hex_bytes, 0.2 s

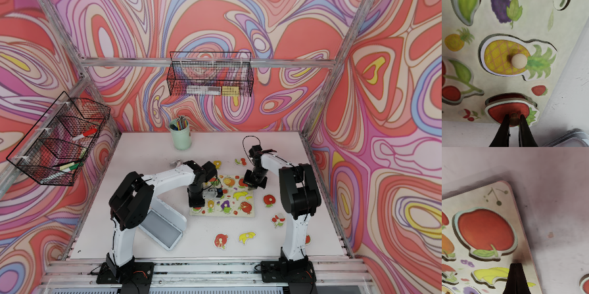R 145 872 477, -19 98 -4, 93 17 -33, 0. L -107 861 386, -4 100 -8, 13 -8 -99, 12. Camera 895, 0 76 65, 100 0 0

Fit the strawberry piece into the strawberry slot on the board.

800800800800800800FFF8097EB8118018077F6FFF
